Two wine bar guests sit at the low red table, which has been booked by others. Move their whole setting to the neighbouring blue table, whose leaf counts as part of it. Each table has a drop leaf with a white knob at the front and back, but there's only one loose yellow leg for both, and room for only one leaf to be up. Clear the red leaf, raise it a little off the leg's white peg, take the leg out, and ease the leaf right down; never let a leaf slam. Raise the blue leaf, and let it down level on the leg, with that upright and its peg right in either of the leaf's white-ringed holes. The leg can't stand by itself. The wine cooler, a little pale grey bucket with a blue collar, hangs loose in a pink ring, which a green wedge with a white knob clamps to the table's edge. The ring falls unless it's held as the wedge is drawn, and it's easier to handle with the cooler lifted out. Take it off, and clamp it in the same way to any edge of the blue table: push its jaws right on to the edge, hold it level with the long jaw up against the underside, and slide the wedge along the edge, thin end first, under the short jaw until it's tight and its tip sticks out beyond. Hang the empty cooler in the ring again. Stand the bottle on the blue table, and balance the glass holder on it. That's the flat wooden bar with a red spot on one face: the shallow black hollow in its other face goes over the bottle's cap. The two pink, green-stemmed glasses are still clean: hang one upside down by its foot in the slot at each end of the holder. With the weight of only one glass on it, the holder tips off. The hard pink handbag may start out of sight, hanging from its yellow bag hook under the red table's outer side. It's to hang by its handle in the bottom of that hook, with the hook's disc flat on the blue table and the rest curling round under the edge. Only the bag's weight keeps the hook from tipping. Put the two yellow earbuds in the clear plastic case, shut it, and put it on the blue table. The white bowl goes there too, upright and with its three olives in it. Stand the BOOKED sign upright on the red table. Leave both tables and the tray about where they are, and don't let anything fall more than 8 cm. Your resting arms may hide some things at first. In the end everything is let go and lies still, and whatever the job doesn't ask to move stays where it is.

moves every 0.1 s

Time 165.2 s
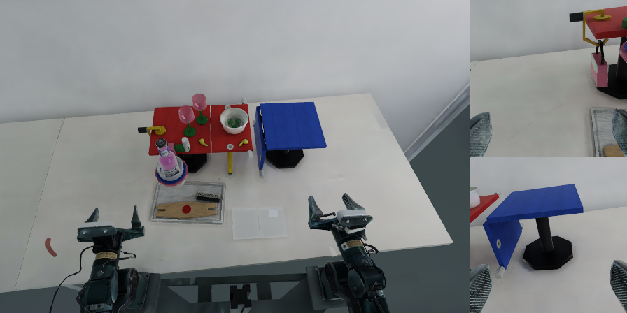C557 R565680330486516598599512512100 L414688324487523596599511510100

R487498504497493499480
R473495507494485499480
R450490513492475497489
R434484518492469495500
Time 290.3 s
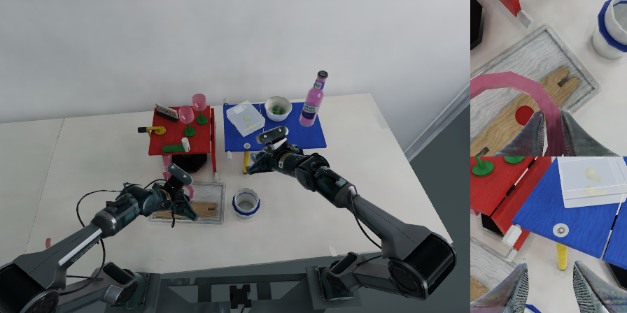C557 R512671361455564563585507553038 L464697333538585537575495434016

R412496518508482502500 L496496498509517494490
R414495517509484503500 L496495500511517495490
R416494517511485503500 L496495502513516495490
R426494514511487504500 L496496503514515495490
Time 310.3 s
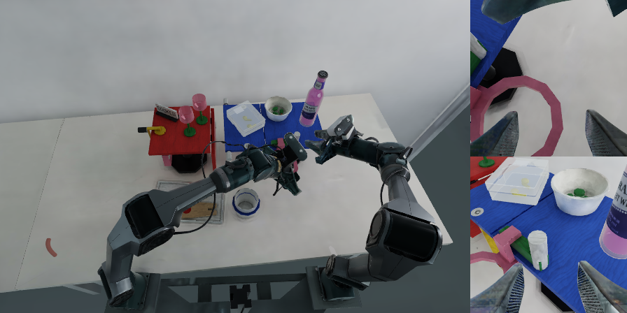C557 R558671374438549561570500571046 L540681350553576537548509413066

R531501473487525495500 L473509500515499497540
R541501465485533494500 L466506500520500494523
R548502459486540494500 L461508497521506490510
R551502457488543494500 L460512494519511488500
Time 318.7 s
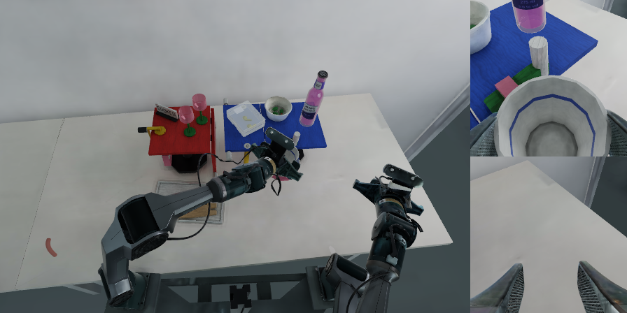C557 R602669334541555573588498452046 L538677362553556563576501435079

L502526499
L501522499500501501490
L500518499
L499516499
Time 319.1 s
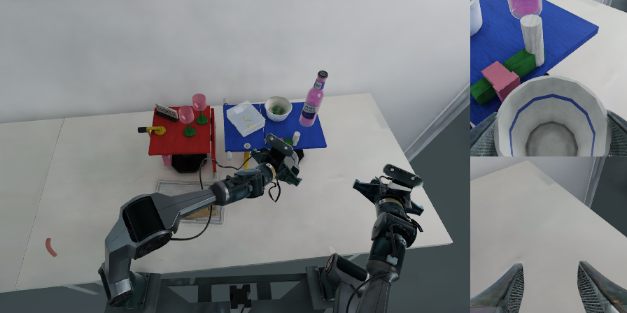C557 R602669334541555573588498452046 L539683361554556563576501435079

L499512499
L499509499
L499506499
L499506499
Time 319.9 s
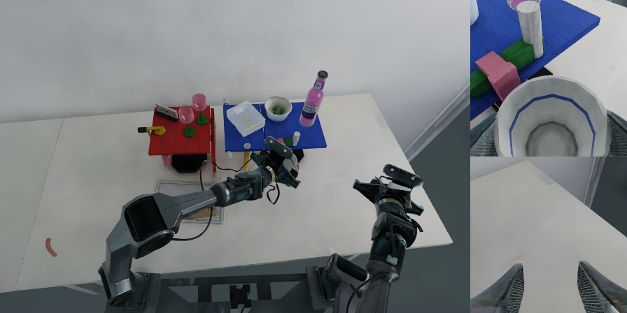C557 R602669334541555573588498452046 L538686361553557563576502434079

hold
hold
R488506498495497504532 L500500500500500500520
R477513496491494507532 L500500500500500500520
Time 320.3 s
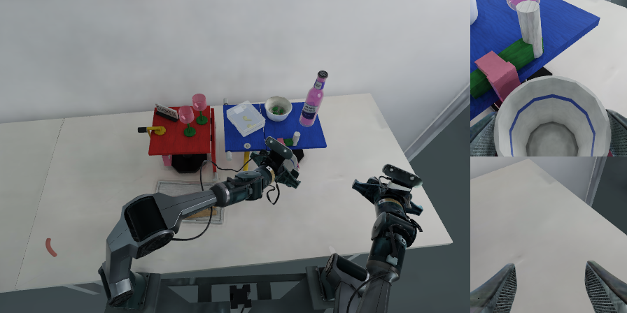C557 R601670334539557573589499454066 L538686361554556563575501434091

R458523487484488512520 L500499500500500500514
R446528479478485515500
R436532469474480515500 L494492495
R432534463472477515500 L489485489
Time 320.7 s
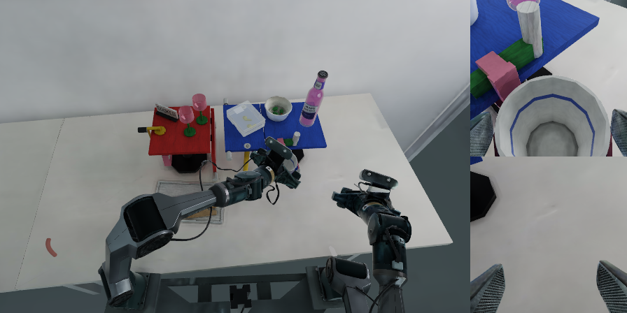C557 R585678329518574565595503469078 L538686361554556563575502434098

R431536461475473512500 L483478485
R431536462477471511500 L480475483499498499500
R429539466482471512500 L478477502494492492500
R429541469485472512500 L477479522489487486500
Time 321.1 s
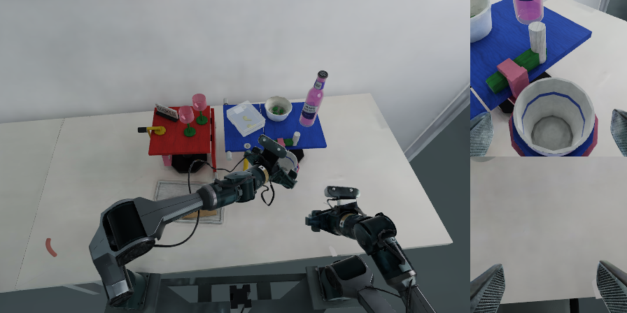C557 R560691316486589543599513506078 L533676357555554563577497436098

R427542474489475513500 L465481537486484480500
R426540480493477514500 L453480546485482475500
R425536485498479515500 L437482536492487478500
R426532489502480515500 L427489524498492482500
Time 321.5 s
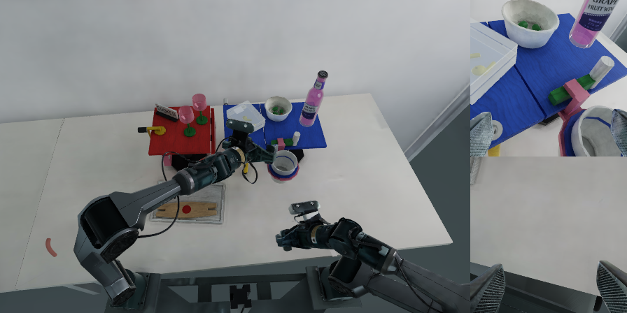C557 R536705308463588529591528531078 L516671370556550567583471452098

R424526495507479513500 L420496514507495488500
R424521500511477512500 L419497511513496491500
R420515508516473510500 L418498510517491493500
R418512513520469508500 L417497510520487493500
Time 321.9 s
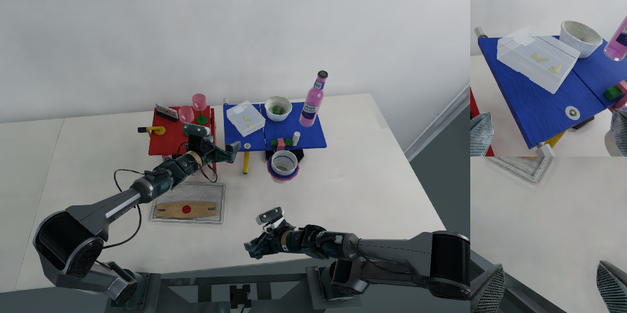C557 R512713309446580526576533556078 L489672372555536575583469454098

R416509519522467508500 L418493512524484498500
R414506523523465508500 L420488514528484502500
R416505528522465509500 L437480519530486507500
R420505534521467509500 L452475523530489510500
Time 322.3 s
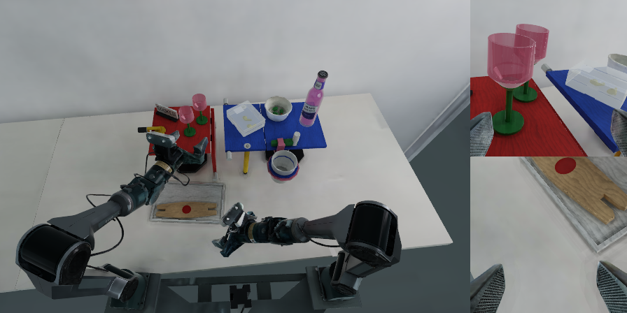C557 R485717317431569521548522585078 L465669376542514590590484460098

R429505540520468509500 L469476522524492509500
R437506544519468509500 L479483519518494509500
R454508543517471508500 L488492512510496505500
R467510540514474506500 L493496508505498503500
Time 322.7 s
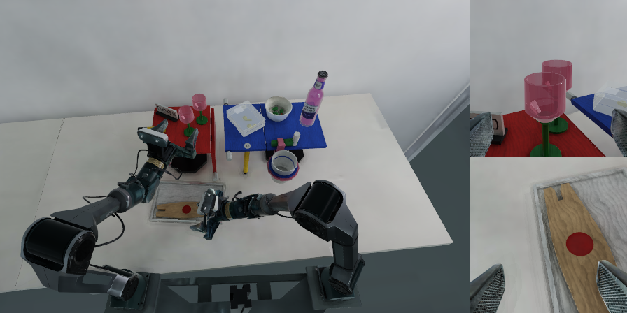C557 R465719331419558509515506599078 L459664380537500593593499463098

R481511531510480503500 L497497505503499501500
R489510524507484501500 L498498504
R495507512503491500500 L499498504
R498504504501495500500 L499498504
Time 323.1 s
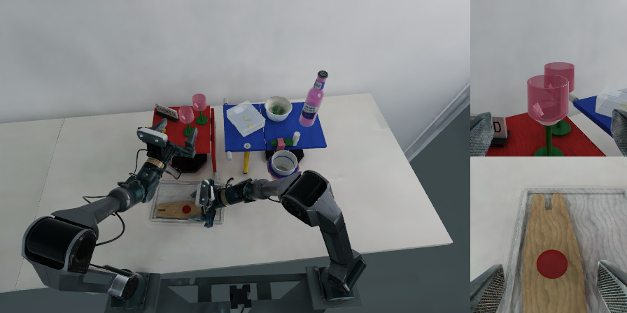C557 R461722339417556500499499600078 L458664381537499593593500463098

R499502500 L499499503
L499499502
R498500501
R498501501
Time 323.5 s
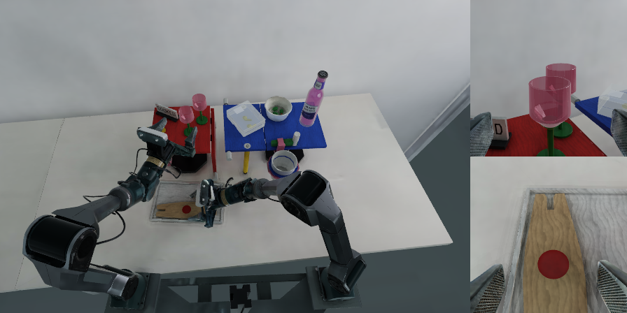C557 R461722339417556499498499600078 L458664382537499593593500463098

hold
hold
hold
hold
hold
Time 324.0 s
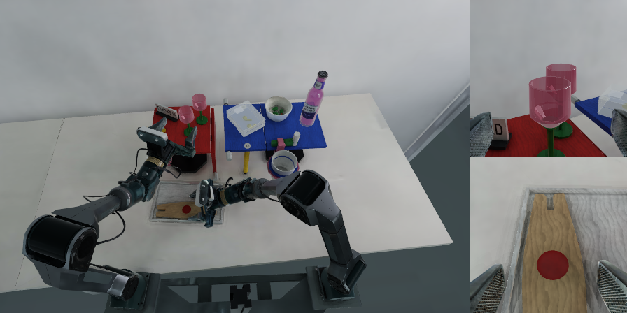C557 R461723339417556499498499600078 L458664382537499593593500463098

R493504501 L504500510499500500466
R486509502 L508501520499500500466
R482511501 L510501525499500500479
R481512499 L510504525
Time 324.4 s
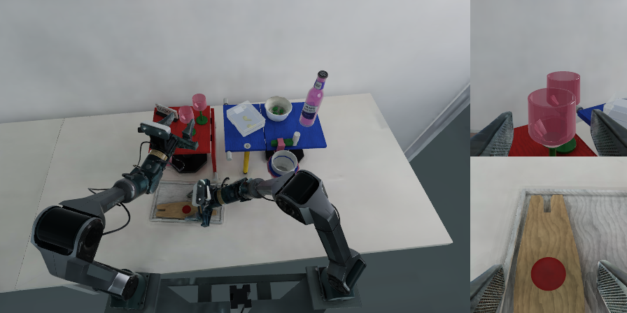C557 R457725340417556498497499600078 L460662388537497593593500463065

R484510499 L508505521
R486509500 L507504518
R492506501 L504504510
R496504501 L502505505
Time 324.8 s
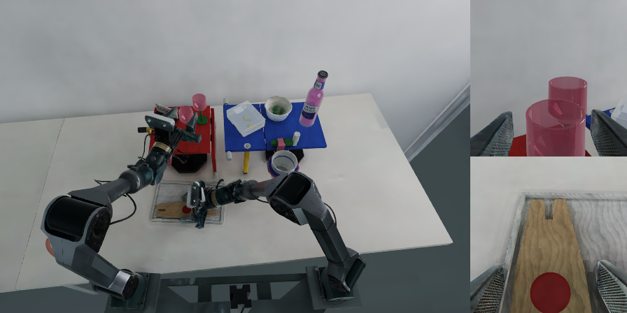C557 R453727339417555498497499600078 L462663393537497593593501463065

R499503500 L501505501
R499503500 L501505500
R499503500 L500504500
R499503500 L500504500
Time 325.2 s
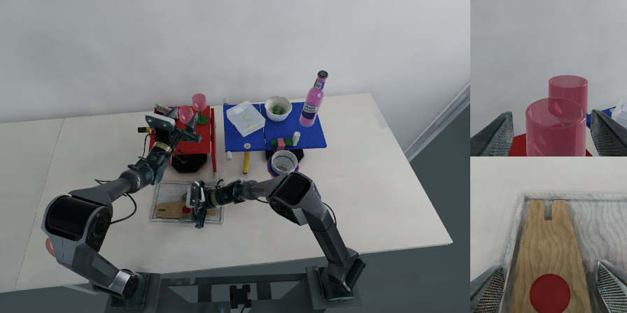C557 R453727340417555498498500600078 L462663394537498593593501463065

R500503500 L501503500
R501503500 L501502500
R501503500
R501502500
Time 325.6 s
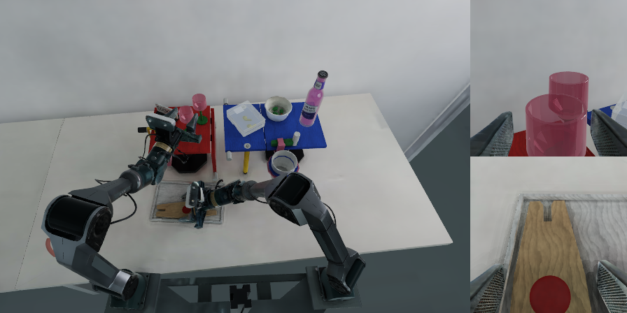C557 R452727340417555499498500600078 L462664394536500593593500464065

R501502500
R501502500
R501502500
R501502500501499500469 L500500500500500500468
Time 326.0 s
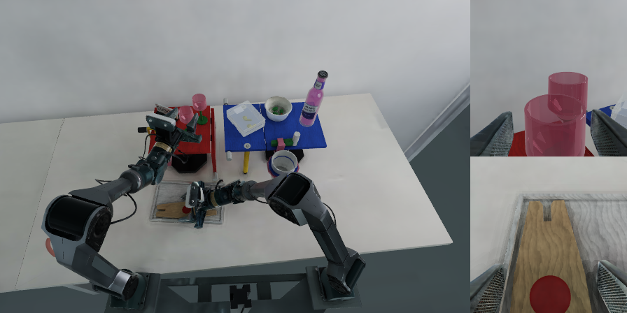C557 R452727339417555499499500600072 L462664394536500593593500464058

R501502500501499500469 L500500500500500500468
R501502501501500500480 L500500500500500500481
R502501502500500500489 L499500500500500500488
R502501501500500500489 L499500500500500500488
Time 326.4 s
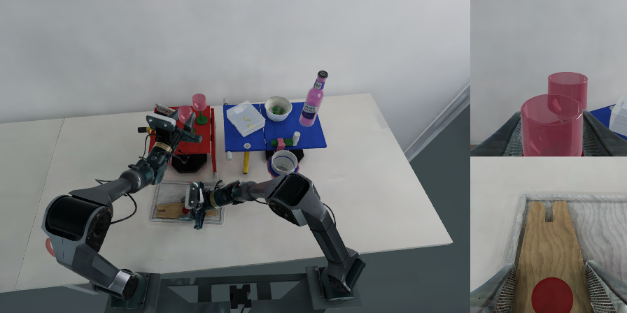C557 R452727339417555498498499600058 L462664394536500593593500464045

R502501501500500500489 L500500500500500500488
R502501501
R502501501
R502501501
R501501501
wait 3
R502488500
R502476500500501500490
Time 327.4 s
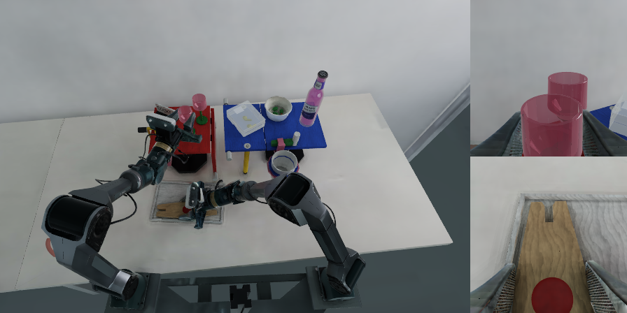C557 R453727339417556499498499600058 L462664394536500593593500464045

R515457505506509497490
R525439508512517495490
R535423510517522496490
R539415510519524497490
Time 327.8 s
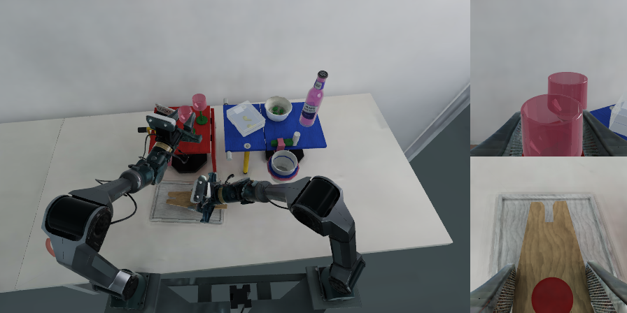C557 R464712344424562522516485598058 L462664394536500593593500464045

R543415512517524497490
R545416515515525498490
R543423520510525500490
R542430524506525502490
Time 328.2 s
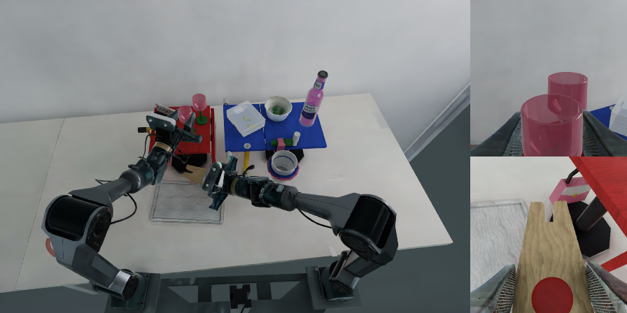C557 R480689351438560552540467586058 L462664394536500593593500464045

R543435531502527503490 L500488499500500499490
R545434538499528504490 L501476498500500498490
R548432545497530507490 L513470488497501485490
R551431550497531508490 L526468479495503472490
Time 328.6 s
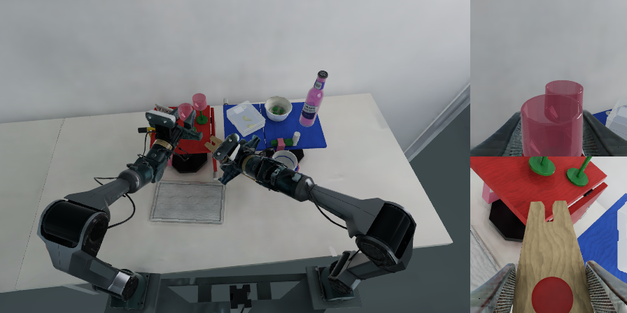C557 R495673366459561567566469569058 L464660392537500593593493464045

R549431548496529510490 L535471474493504462490
R548430546497526512490 L537476473491505458490
R546430544497523513490 L538480476489505457490
R544431542498521514490 L539482480489505456490
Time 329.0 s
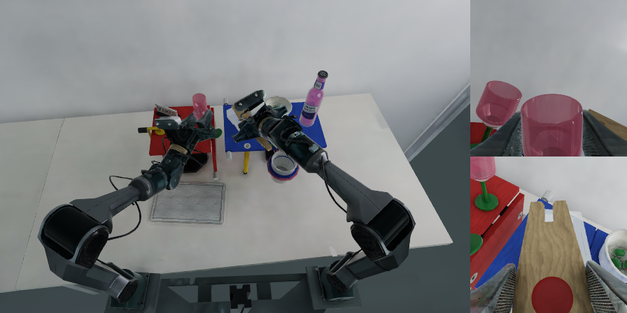C557 R512654383476562574586479546058 L478654385540494592579451463045

R543432540500517515490 L541484484488504457490
R542432538502515516490 L544485488488504457490
R537439532504512515490 L544487491487503457490
R533446526505509514490 L543489492487503457490
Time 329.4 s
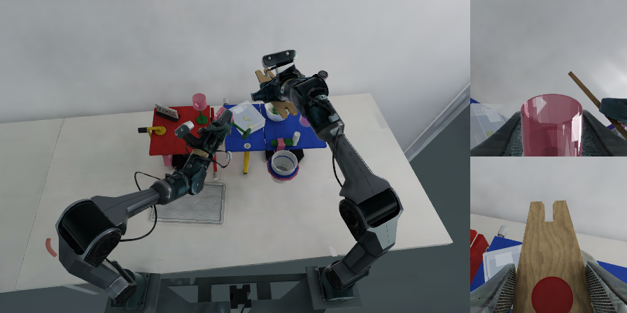C557 R527637398482561577596492528058 L494652381540490591545416471045

R524457517505506511490 L541489490487502457490
R517464512505504509490 L539489489487502458490
R506473504504501506490 L538488486487502458490
R500479499504500504490 L537488484487501458490
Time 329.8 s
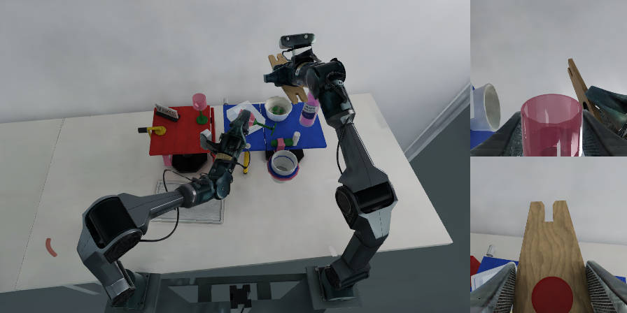C557 R534631403482559579597498523058 L509650377537487592502401485045

R496482497504499503490 L536488482487501457490
R495483496505499503490 L536488481487502457490
R495482497505499503490 L535488482487502458490
R495482497505500503490 L535488483487501458490
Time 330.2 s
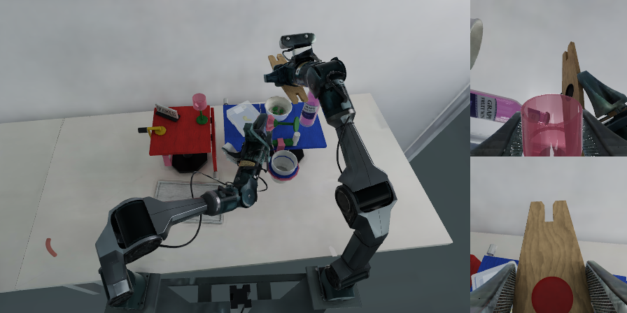C557 R534631403482559578597499523058 L523648372532486594457410501045

R495483497505500503490 L532490486486500458490
R496486497504500502490 L529492489485500459490
R498490498503500501490 L525495493484499459490
R498493498 L522496496484499460490
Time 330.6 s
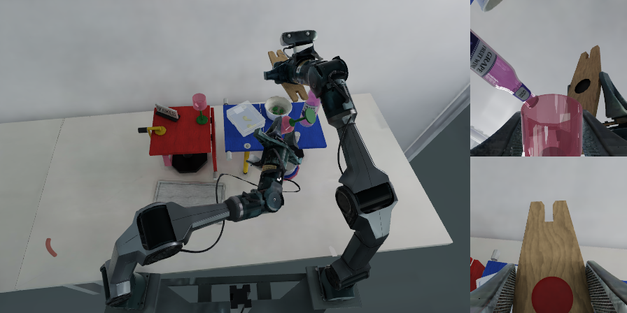C557 R533628403481557580597500523058 L535647369526489596422439514045

R499496499 L519497499483498460490
L516498501483498461490
L512499502484498465490
L510499502486499469490
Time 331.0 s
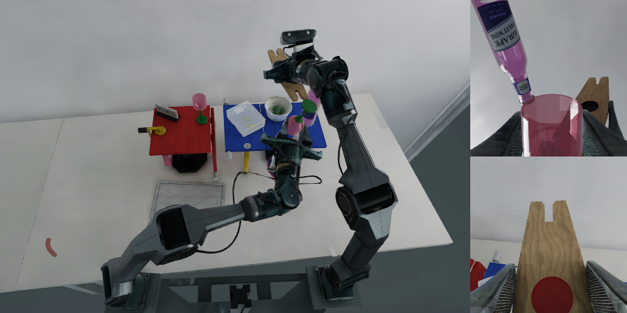C557 R533627403481556580597500523058 L541647369522496598405475520045

L507498502490499477490
L505498501493499483490
L502497500496499490490
L501497499499500495490
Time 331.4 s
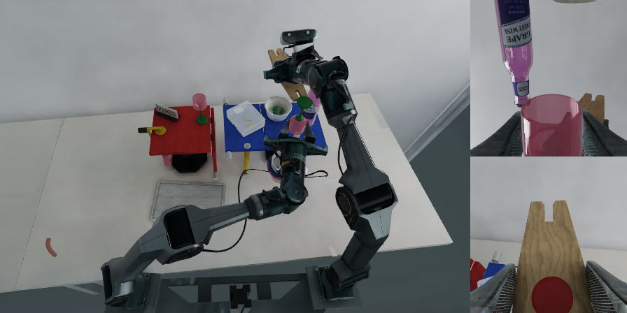C557 R533627403481556581597499523058 L543648370520501598402498520045

L499496498
L499495499
L499495499
L499495498
L499495498
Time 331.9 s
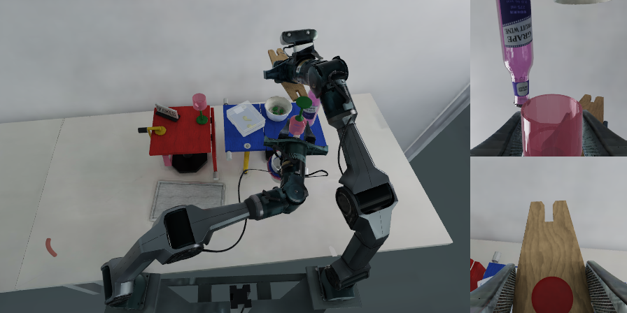C557 R533627403481556581597499523058 L543648370520501598402500520045

L499496499
L499496499
L499497500
L499497500
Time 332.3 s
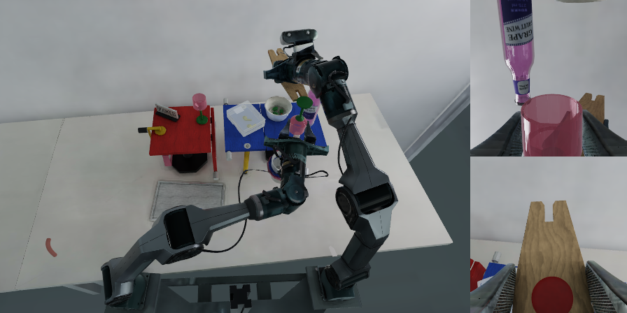C557 R533627403481556581597499523058 L543647370520501598402500520045

L499498500
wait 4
L499501506
L499502512500499500490
L498503516
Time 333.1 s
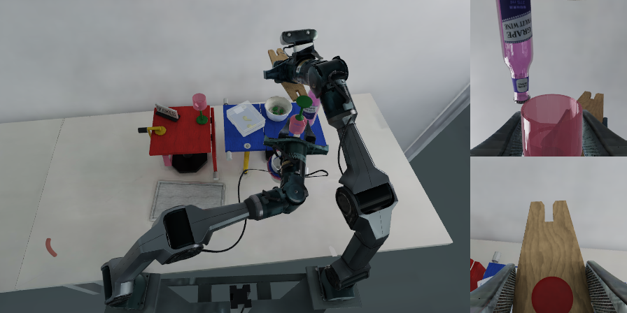C557 R533627403481556581597499523058 L543647370520500598402500520045

L498503519
L498504521
L499505521
L501505518
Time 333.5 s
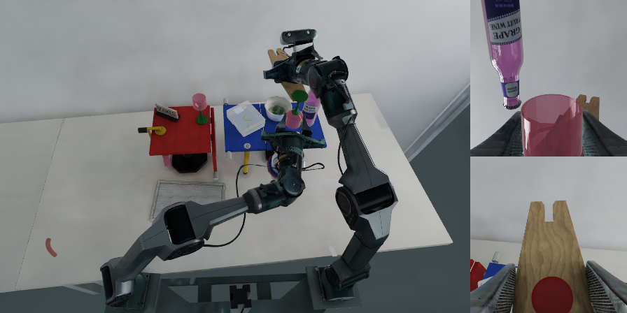C557 R533627403481556581597500523058 L541647375519500598402500519045

L500505518
L499504516
L499504515
L501503511
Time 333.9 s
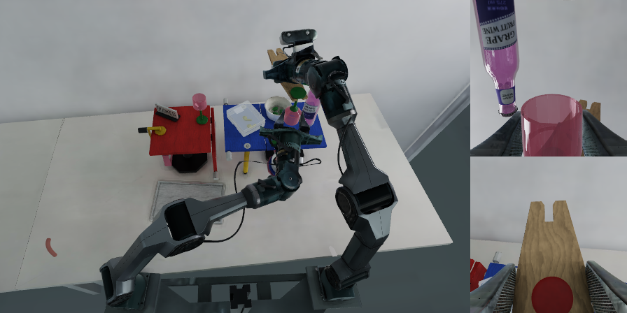C557 R533627403481556581597500523058 L540648379519500598402500519045

L501503508
L502502506
L502502505
L502502505
L502502505
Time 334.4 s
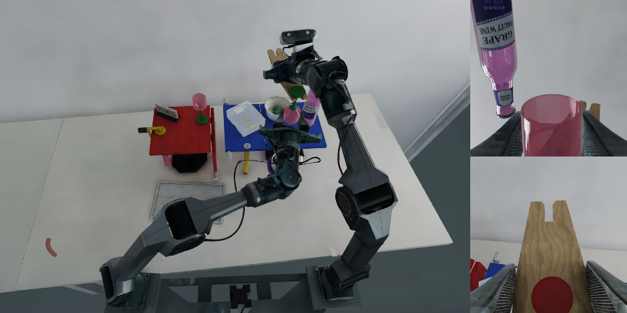C557 R533627403481556581597500523058 L540648380518500598402500518045

L501503504
L501502502
L501501500
L502501499
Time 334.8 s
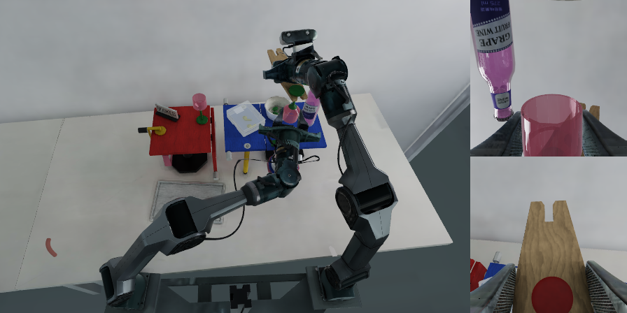C557 R533627403481556581597500523058 L540648381518500598402500518045

hold
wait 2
L500499500500500500520
L499499500500500500520
L499499500500499500514
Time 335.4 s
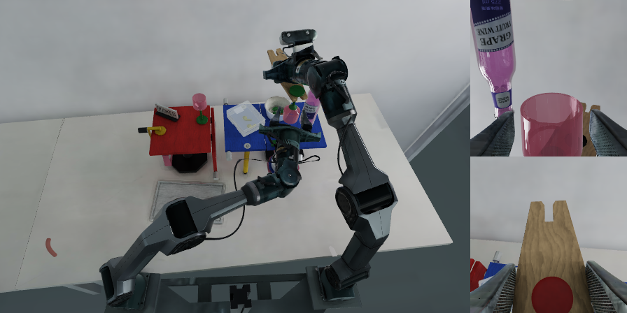C557 R533627402481556580597500523058 L540648381519500598402500519063

hold
L497501490
L495504480
L494504476
